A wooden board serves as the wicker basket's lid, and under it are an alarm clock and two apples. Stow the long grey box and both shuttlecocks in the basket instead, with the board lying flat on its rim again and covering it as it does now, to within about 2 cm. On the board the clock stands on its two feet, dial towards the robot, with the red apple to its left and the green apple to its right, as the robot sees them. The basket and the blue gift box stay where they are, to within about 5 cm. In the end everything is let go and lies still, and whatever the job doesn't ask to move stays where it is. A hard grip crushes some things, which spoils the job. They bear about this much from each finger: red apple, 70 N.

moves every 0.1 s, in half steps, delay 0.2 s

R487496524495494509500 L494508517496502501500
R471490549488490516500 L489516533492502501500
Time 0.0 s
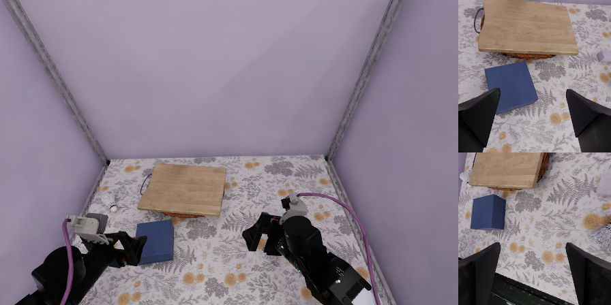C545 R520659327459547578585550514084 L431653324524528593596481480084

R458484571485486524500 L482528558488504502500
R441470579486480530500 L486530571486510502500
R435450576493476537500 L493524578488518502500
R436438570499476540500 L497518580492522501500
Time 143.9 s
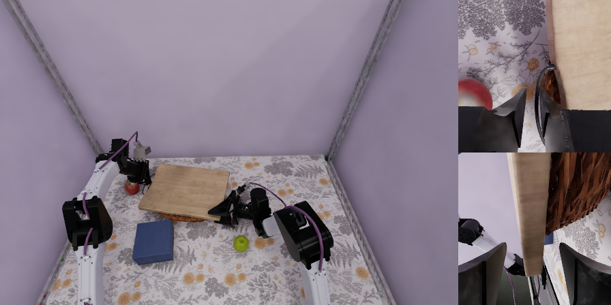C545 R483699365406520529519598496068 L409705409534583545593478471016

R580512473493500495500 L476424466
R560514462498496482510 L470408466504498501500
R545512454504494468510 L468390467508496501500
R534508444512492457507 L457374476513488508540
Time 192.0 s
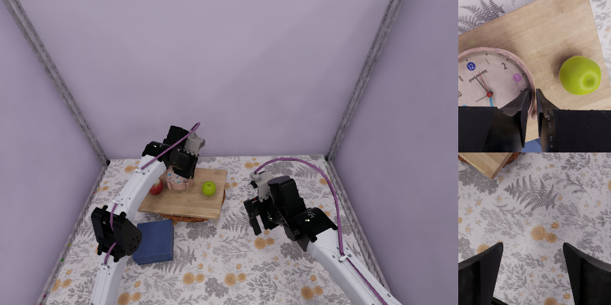C545 R524666345465569563588500548077 L462677397530582548586499450009

L498454498510500497493
L498462500508500497493
L500474500506502499493
L500490500
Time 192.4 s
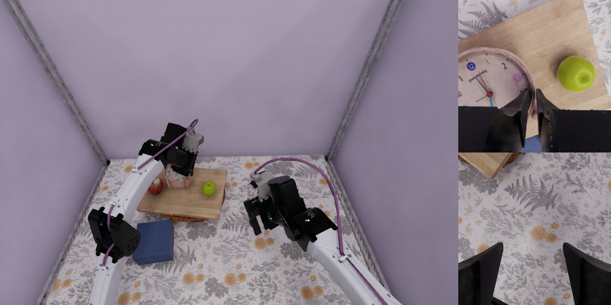C545 R524666345465569563588500548077 L462673397530581551586499450009

L500504498
L500512500
L500514500
L500512500
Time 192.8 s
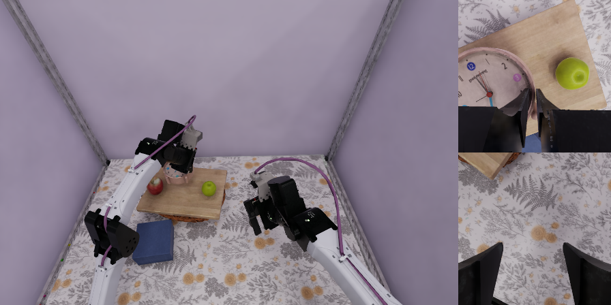C545 R524666345465569563588500548077 L462669397531579553586500450009

L500512502
L500512502
L500512502
L502512502
L500512502
L501498476
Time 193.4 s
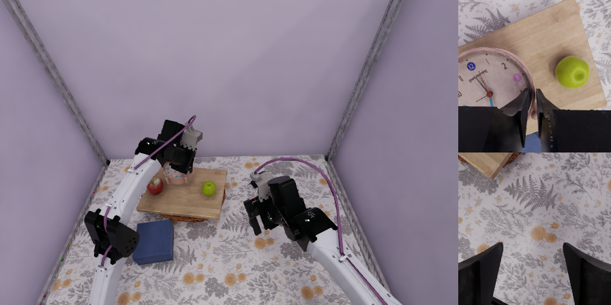C545 R524666345465569563588500548077 L462669396531579553586500449009

L503486450
L502474424
L510444413506498497493
L513430435515496492493
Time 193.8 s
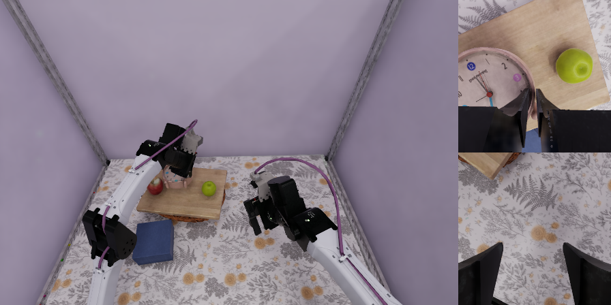C545 R524666345465569563588500548077 L460674390528584547586500449009

L515440437516492490493
L513466437511490491493
L512492425505488495493
L508498445503488496493
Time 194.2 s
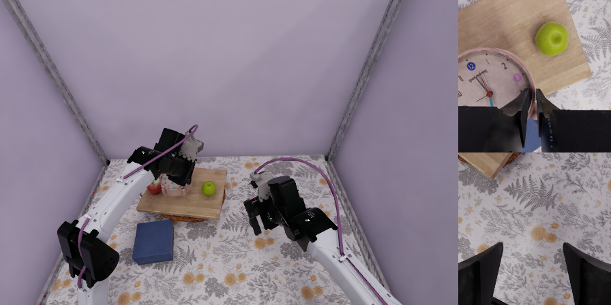C545 R524666345465569563588500548077 L463665378531581551584501446009

L514496445505488495493
L518496442505488493493
L518504426505488493493
L514500441503488494493
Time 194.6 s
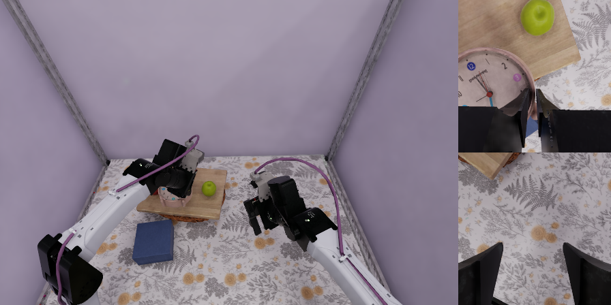C545 R524666345465569563588500548077 L464666366529581551585502448009

L520504446505488493493
L525512451505486493493
L525530437503484496493
L517524450501484496493
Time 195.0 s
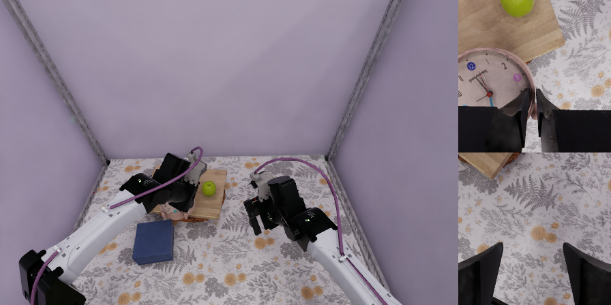C545 R524666345465569563588500548077 L468667354530580552586502448009

L527524453503486494493
L528528457505484495493
L531540450505482497493
L526534461503484496493
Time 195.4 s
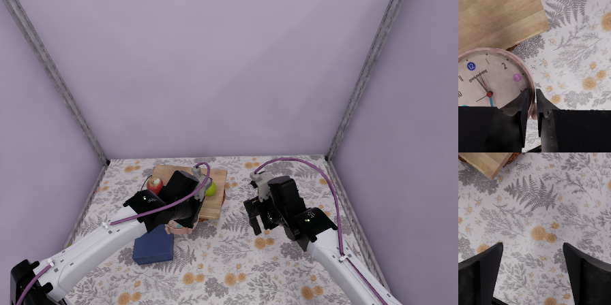C545 R524666345465569563588500548077 L472671344529580552586502449009

L530536460503484494493
L528536461505482495493
L529542453505480495493
L525534463505484497493
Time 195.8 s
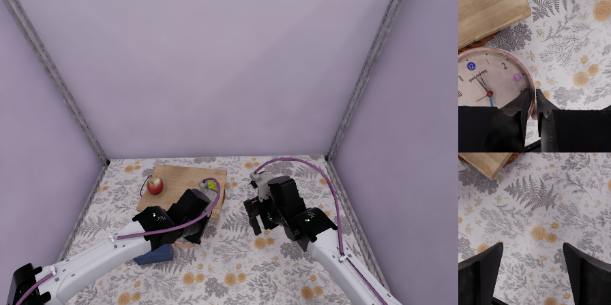C545 R524666345465569563588500548077 L477677336528581552586502450009

L527540465505484495493
L522548469505482495493
L520558468505480497493
L516574472502482498493
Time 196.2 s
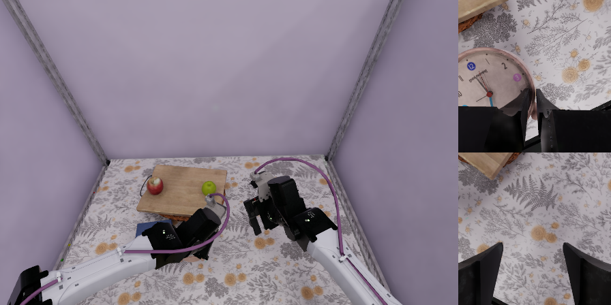C545 R524666345465569563588500548077 L482682328528580553587502451009

L514582484502484498493
L504570501504484499493
L497582510504484501493
L496592514504486501493
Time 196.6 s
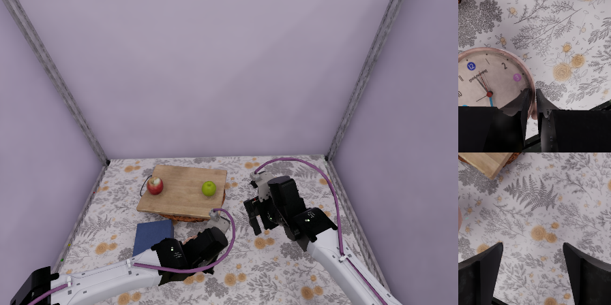C545 R524666345465569563588500548077 L485692321528580554588501453009

L498578512502488500493
L496576512502490502493
L499566510502492502493
L499560510502492500493
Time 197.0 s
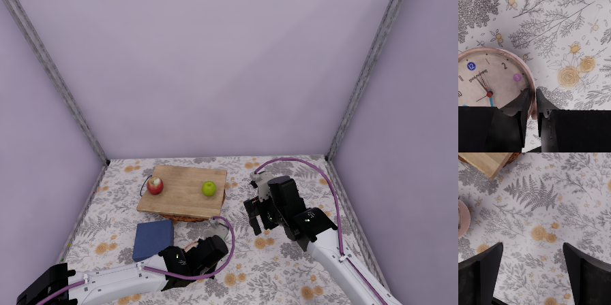C545 R524666345465569563588500548077 L485702321527580555589501455009

L495564507501492504493
L491552505501492504493
L491538505501492504493
L489528505501492504493
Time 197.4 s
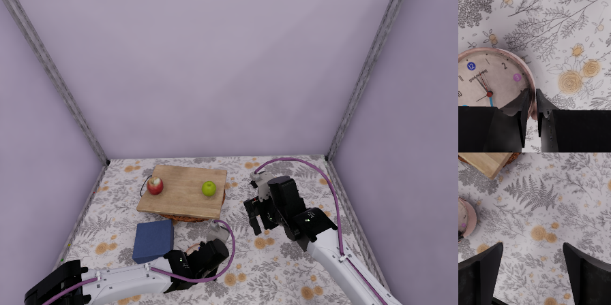C545 R524666345465569563588500548077 L486707322528579555589500455009

L489524505499492504493
L487526504499492506517
L486526502499492506517
L486526500499492506515
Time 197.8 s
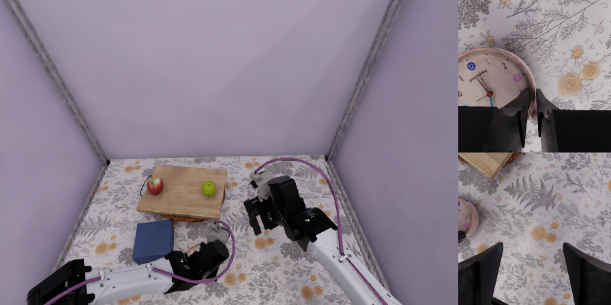C545 R524666345465569563588500548077 L486708322529578556589500455009

L484526496497494508500
L487520494495496505500
L493512495
L495508493
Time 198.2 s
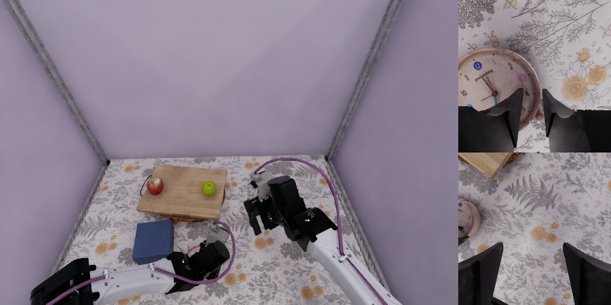C545 R524666345465569563588500548077 L485710323525577558591502458025

L492490487
L490474483
L487454476
L481434473
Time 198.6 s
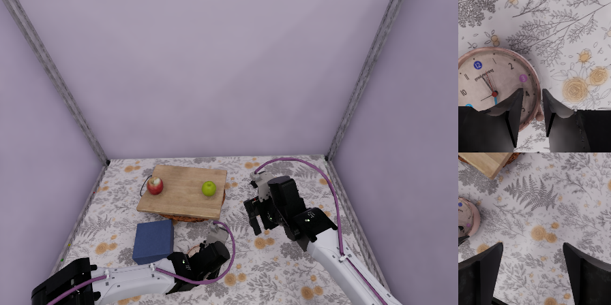C545 R524666345465569563588500548077 L485710323525577558591501459025

L489434478
L501438492
L508450501503500494500
L510460503503500494500
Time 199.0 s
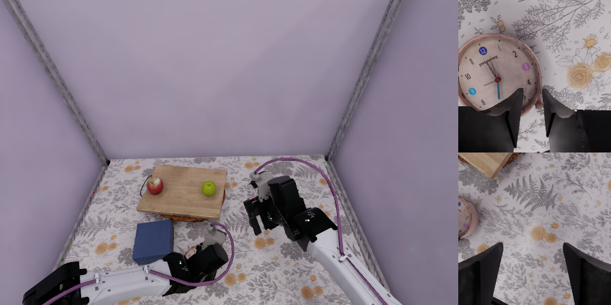C545 R524666345465569563588500548077 L482706319522580556591504459025

L511460506505500495500
L515458508505502493500
L517462508505502491500
L509472505505502493500
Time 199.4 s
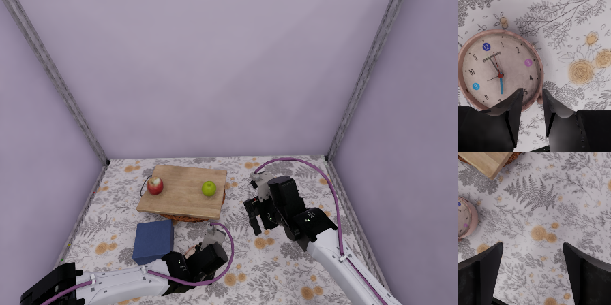C545 R524666345465569563588500548077 L481705319521581555591504459025

L504486503
hold
L500504500
L500504500
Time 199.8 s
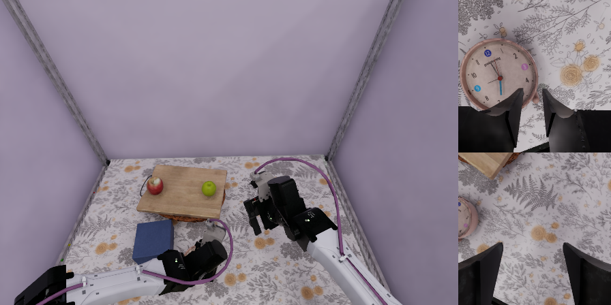C545 R524666345465569563588500548077 L483701320524579557591501459025

L500504500
L500504500
L500504500
L500504500
L500504500
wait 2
L497502506497508506500
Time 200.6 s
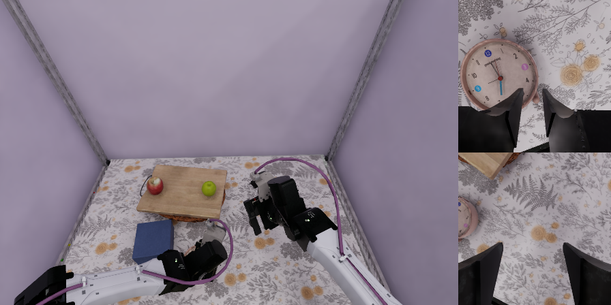C545 R524666345465569563588500548077 L483701320524579557591502458025

L495498509492518511500
L492496517487530518500
L489496521483540522500
L481502520478546527500
L478508513476550531500
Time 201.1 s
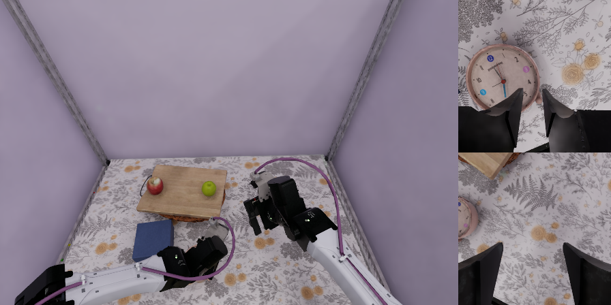C545 R524666345465569563588500548077 L483699322526580554587505452025

L479510509474554531500
L479510507474556531500
L475512507472556530500
L473512504472554530500
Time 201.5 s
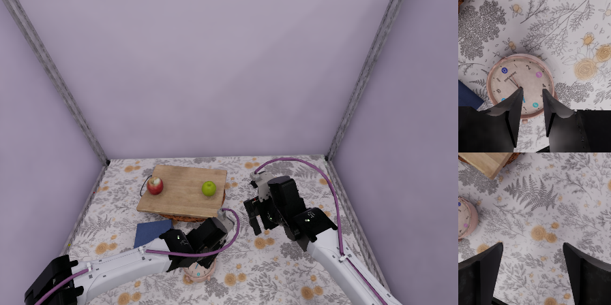C545 R524666345465569563588500548077 L481697328525587542573512432025

L473514504472554530500
L471516504472554530500
L471518504470554530500
L469518504470554530500
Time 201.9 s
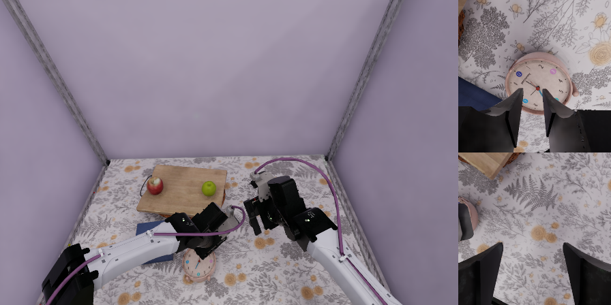C545 R524666345465569563588500548077 L479697333520593530553515417025

L469520502470552530500
L468520500470552528500
L473516492473538522500
L473516490473534521500
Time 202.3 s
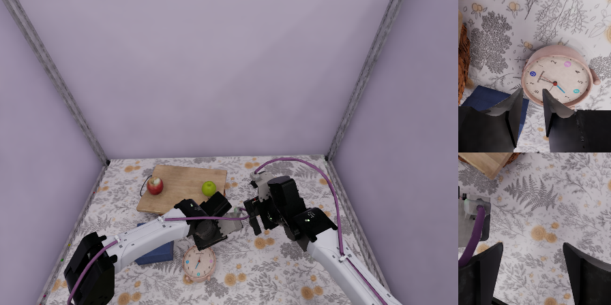C545 R524666345465569563588500548077 L477698337512598518530514406025

L475514491475530517500
L477514493475530517500
L477514489476522513500
L477516489476522515500
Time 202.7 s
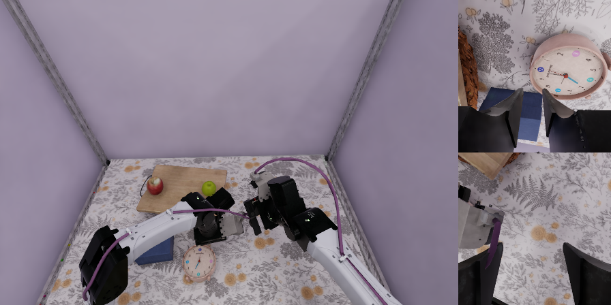C545 R524666345465569563588500548077 L476699340506599511513510401025

L477516491476522515500
L479516493476522515500
L479514489478516511500
L480512483481508507500
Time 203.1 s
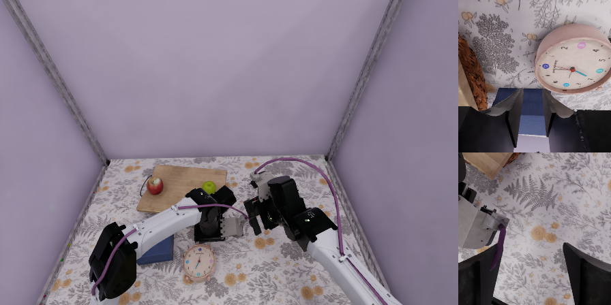C545 R524666345465569563588500548077 L475700341501600506501506400025

L481508479483504506500
L484506482485500504500
L488506482486498502500
L488506484488498502500
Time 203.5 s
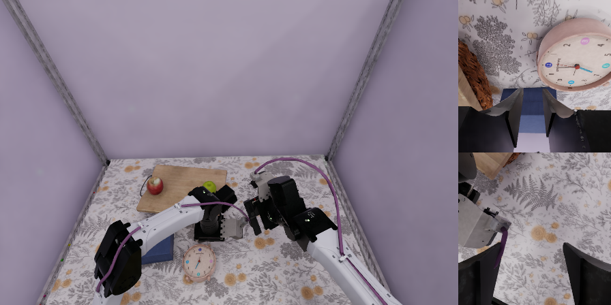C545 R524666345465569563588500548077 L474700342498600504497504400025

L490508484488498500500
L494508487490498501500
L497506492494498501500
L501506494
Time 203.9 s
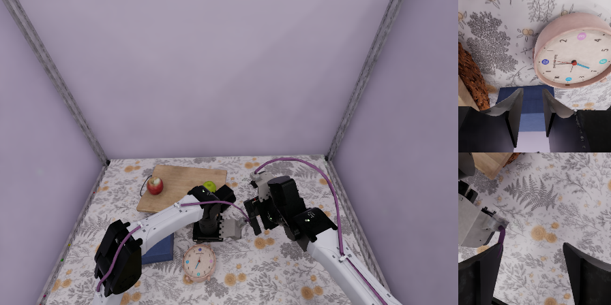C545 R524666345465569563588500548077 L473700341498600500498500400025

L502502498
hold
L502496500
L502496500
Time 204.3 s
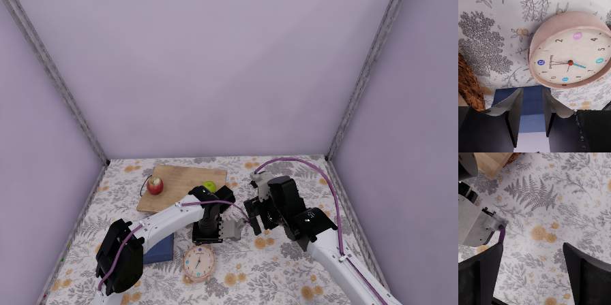C545 R524666345465569563588500548077 L472701340497600498498498400025

L502496500
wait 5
R529498492500510500500 L504518503
R557494482500520500500 L508536503500496498500
R583492471500528500500 L506542503
R594492460500532500500 L502548498
R597498457498534500500 L499548494
R571508465494526499500 L497544494
R571514465490526499500 L497544494
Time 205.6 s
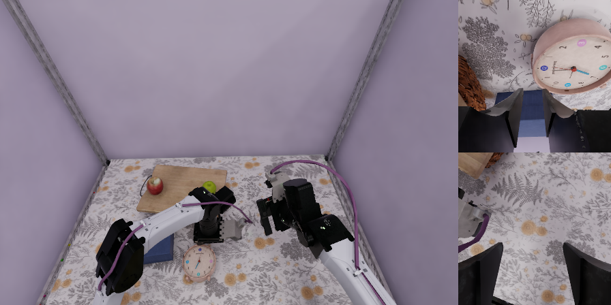C545 R537662342473566570593500536077 L473704341499600500499500400025

R576514464490526499500 L495546491
R571514465490526499500 L495544491
R548512470492516499500 L495548491495498503500
R515512478494506499500 L495550491495498503500
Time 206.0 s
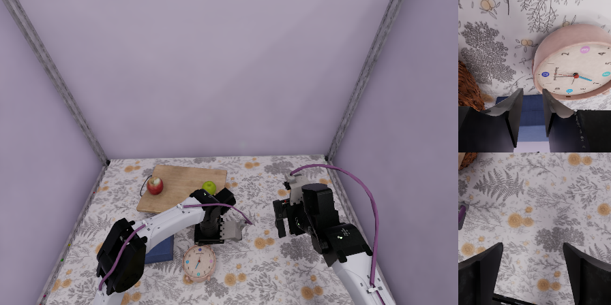C545 R549662339485567573598500521077 L473706341499600500499500400025

R500516486492500499500 L495546491495498503500
R500516488494500499500 L493540491495498505500
R499516490494498499500 L495532493
R499514490 L493528491
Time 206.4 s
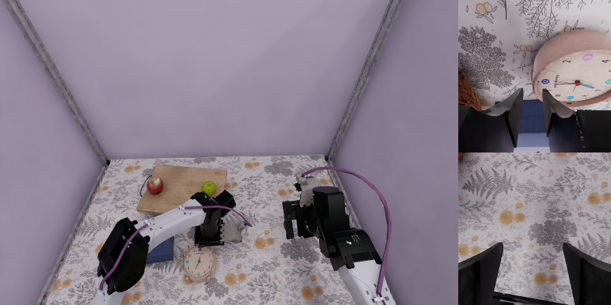C545 R552662338487567573598500518077 L473709341499600500499500400025

R499512492 L493526491495500503490
R499506494 L493524493495500503490
R499502496 L493522493495500503478
R498500498 L495516493497500504485
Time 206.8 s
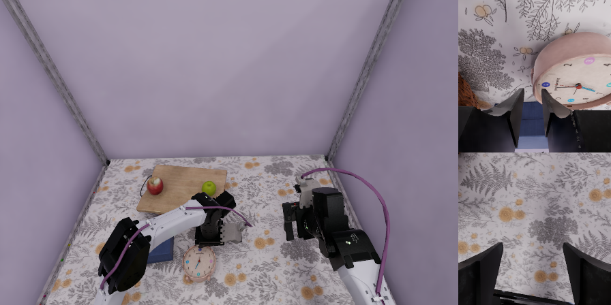C545 R552663337487569571598500518077 L473711341498600499500499400015

L497508495498500502492
L498506498
L498484500
L498464498
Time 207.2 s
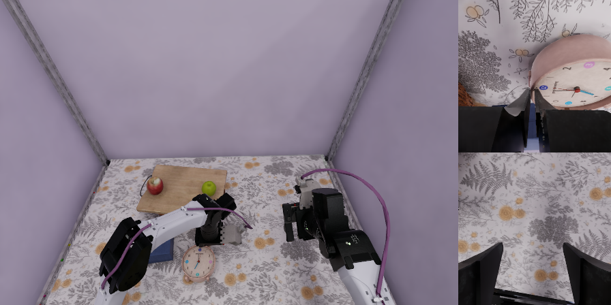C545 R552663336487569571598500518077 L473711340497600498499498400005

L498452498
L502440500
L502432500
L502432500
L498436498
L497440495
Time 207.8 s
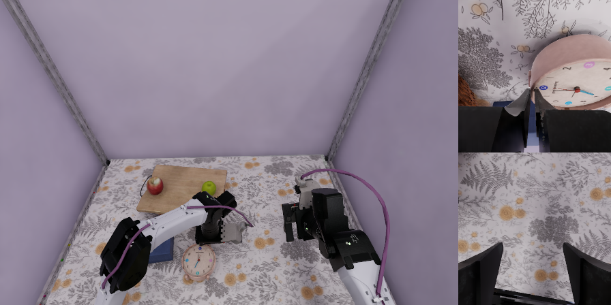C545 R551663336487569571598500518077 L474708340497600498499498400005

L496440497
L498440498
L498440498
L498444498
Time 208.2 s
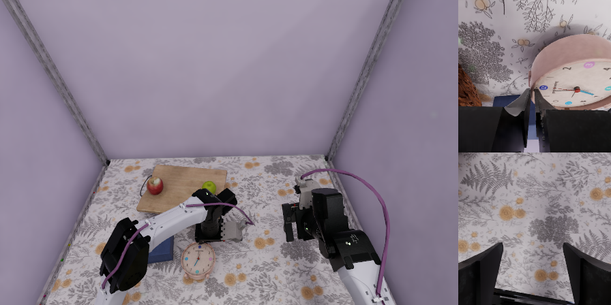C545 R551663336487569571598500518077 L474705340497600498500498400005

L498450498
L498454498
L498458498
L500458498
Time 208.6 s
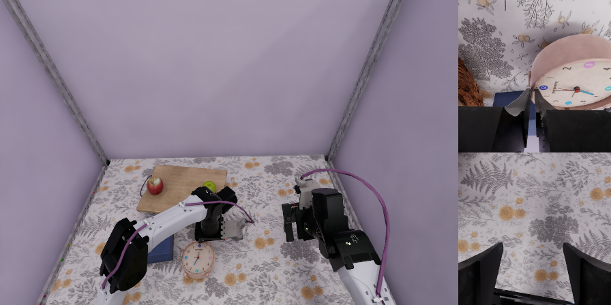C545 R551663336487569571598500518077 L473703340496600497500497400005

L500460500
L500462500
L498472498
L497482495
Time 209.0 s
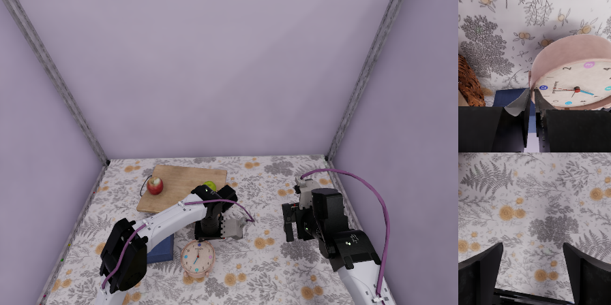C545 R551663336487569571598500518077 L474701340497600498500498400005

L496486497
L500486500
L502488502
L504488503
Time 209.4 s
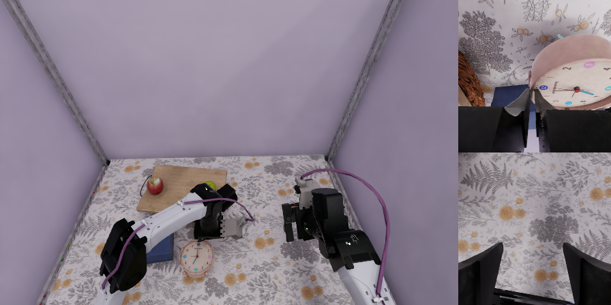C545 R551663336487569571598500518077 L473700340496600497500497400005

L502492502
hold
L502504502
L502504502
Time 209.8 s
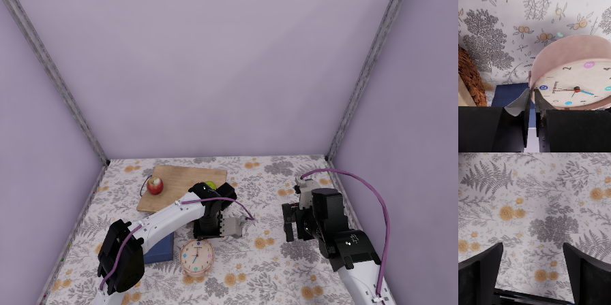C545 R551663336487569571598500518077 L473698340497600498500498400005

L502504502
L502504502
L502504502
L502504502
L502504502
L502504502
L502504502
L499482504512500500497
L499458508524500499497
L494430515538500501497
L487406520550498503497
L480402526556496504497
L474410531560494506497
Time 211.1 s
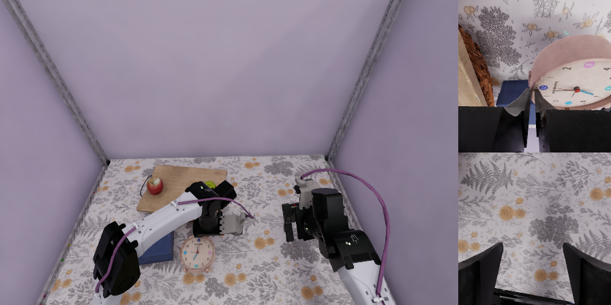C545 R551663336487569571598500518077 L474692342499600507499507400005

L468424542559492508497
L467430550561492508497
L467432562564492507497
L466430568566494505497
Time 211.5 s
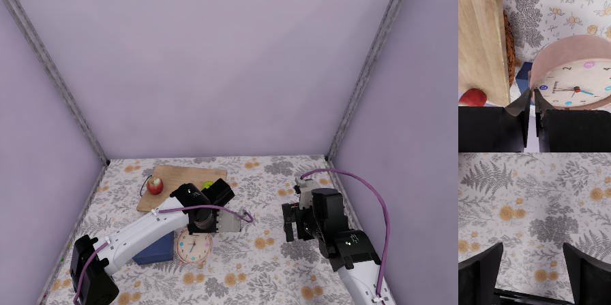C545 R551663336487569571598500518077 L472678343501595531498531405005

L468428574570494506497
L469426580572496506497
L468428586574496504497
L465428592574494504497
